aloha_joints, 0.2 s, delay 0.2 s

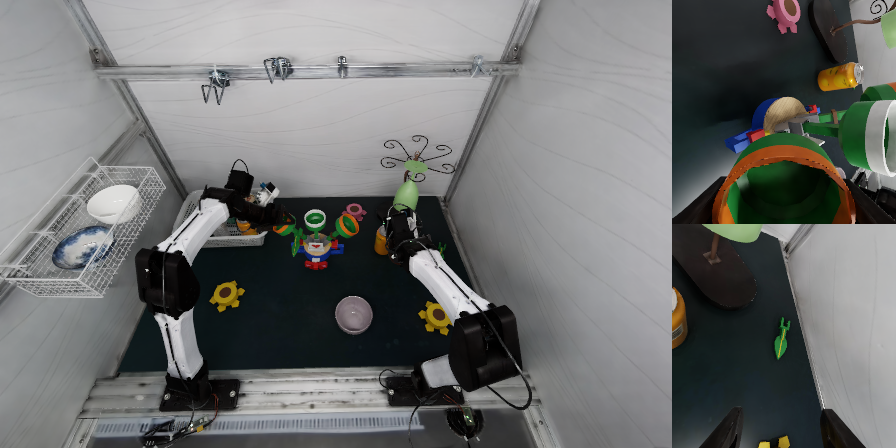R joints 14 81 62 -37 42 4, 359 -328 193, 57 -55 -62, -23 -82 52, 53. L joints -14 116 108 -54 38 -10, 447 100 203, 22 -68 -70, -29 -73 62, 75. Camera -135 -60 882, 65 -1 -76, -2 -100 0
[-0.237, 2.017, 1.885, -0.950, 0.661, -0.181, 0.84, 0.240, 1.413, 1.081, -0.647, 0.727, 0.075, 0.60]

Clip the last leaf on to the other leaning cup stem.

[-0.239, 2.012, 1.872, -0.943, 0.656, -0.191, 0.38, -0.229, 1.730, 1.453, -1.040, 0.035, -0.159, 0.61]
